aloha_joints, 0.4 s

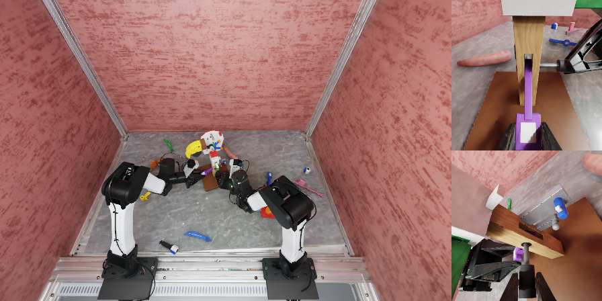R joints 33 109 39 51 -8 48, 380 -26 88, 70 63 -34, 25 -66 -71, 14. L joints -14 124 51 47 51 21, 408 58 52, 34 -89 -29, -93 -36 0, 23. Camera -124 -60 889, 64 0 -77, 0 -100 0
[-0.245, 2.162, 0.891, 0.812, 0.883, 0.361, 0.26, 0.579, 1.900, 0.673, 0.884, -0.138, 0.830, 0.16]

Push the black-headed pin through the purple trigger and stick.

[-0.239, 2.149, 0.884, 0.811, 0.894, 0.364, 0.00, 0.581, 1.904, 0.669, 0.897, -0.147, 0.834, 0.00]
